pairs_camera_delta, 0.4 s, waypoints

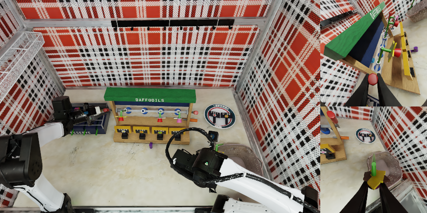R 209 192 703, 47 -8 88, 88 10 -47, 24. L -257 18 874, 86 -22 46, 26 96 -2, 19. Camera 877, -1 -64 -77

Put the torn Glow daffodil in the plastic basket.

R: position x=+75 y=+24 z=-1 rotation rx=-5.7 ry=+11.6 rz=+8.3 grip=-24 | L: position x=+0 y=+0 z=+0 grip=-19
